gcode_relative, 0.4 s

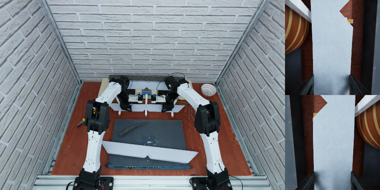R 436 -81 79, 0 32 -95, 100 -2 -1, 59. L 443 137 72, -1 -33 -95, -100 3 0, 59. Camera -118 64 890, 63 -1 -78, 0 -100 1

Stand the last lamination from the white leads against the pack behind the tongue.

T1 G91 G1 X0.6 Y-1.0 Z-1.8 A0.0 B0.0 C0.0 S41.7
T2 G91 G1 X-0.4 Y0.3 Z-2.0 A0.0 B0.0 C0.0 S42.2
